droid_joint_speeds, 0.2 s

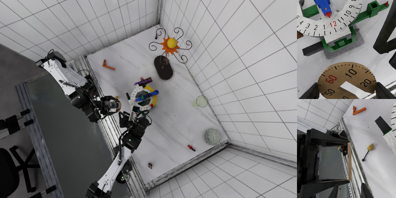R joints 31 74 53 -35 -59 7, 171 -33 200, -21 88 -42, 59 -23 -77, 30. L joints -79 75 63 -55 -33 -44, 147 35 178, 59 -22 -78, -45 -89 -10, 77. Camera 297 -149 976, 8 16 -98, 89 -45 0

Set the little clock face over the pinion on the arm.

[0.11, 0.10, -0.10, 0.40, 0.01, 0.21, 0.69, 0.00, 0.00, 0.00, 0.00, 0.00, 0.00, 0.64]
